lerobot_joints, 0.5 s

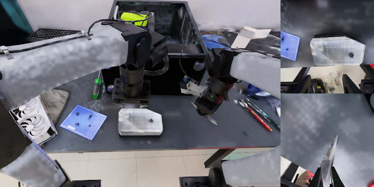R joints -1 81 54 -60 0 -46, 240 -234 81, 6 0 -100, 70 -71 4, 17. L joints -46 95 84 -76 -6 -41, 225 23 156, 11 3 -99, -8 -100 -4, 54. Camera -67 10 564, 63 -3 -77, -3 -100 1
{"right_j1.pos": -1.0, "right_j2.pos": 81.4, "right_j3.pos": 54.4, "right_j4.pos": -59.8, "right_j5.pos": -0.3, "right_j6.pos": -45.8, "right_grip.pos": 19, "left_j1.pos": -45.8, "left_j2.pos": 94.5, "left_j3.pos": 83.9, "left_j4.pos": -76.4, "left_j5.pos": -5.7, "left_j6.pos": -41.2, "left_grip.pos": 59}

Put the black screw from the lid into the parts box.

{"right_j1.pos": -2.7, "right_j2.pos": 87.9, "right_j3.pos": 45.7, "right_j4.pos": -48.8, "right_j5.pos": -0.3, "right_j6.pos": -48.2, "right_grip.pos": 0, "left_j1.pos": -52.0, "left_j2.pos": 104.3, "left_j3.pos": 89.2, "left_j4.pos": -72.8, "left_j5.pos": -3.1, "left_j6.pos": -47.5, "left_grip.pos": 55}
